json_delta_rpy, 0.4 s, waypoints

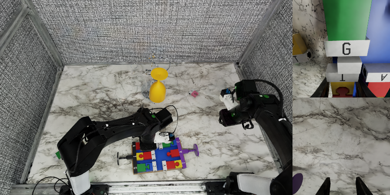R 260 -304 142, 25 5 -97, 17 -99 0, 40. L 191 40 47, 0 3 -100, -100 -8 0, 40. Camera -92 49 844, 57 -1 -82, -2 -100 0

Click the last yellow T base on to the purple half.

{"right": {"position": {"x": 0.3, "y": 0.0, "z": 0.0}, "grip": 0.43}, "left": {"position": {"x": 0.5, "y": -0.9, "z": 40.6}, "rotation": {"roll": 0.2, "pitch": 0.1, "yaw": 0.1}}}
